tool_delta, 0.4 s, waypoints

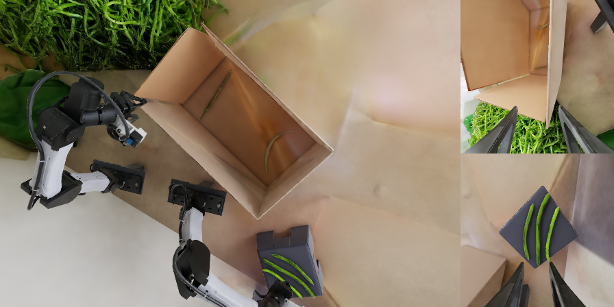R -6 1053 -573, 26 96 -10, -43 2 -90, 35. L -431 877 29, 44 89 12, -62 39 -68, 59. Camera 1367, -18 98 -11, 98 18 0

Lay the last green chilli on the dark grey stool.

R500500500500500500501 L499500501500499500501
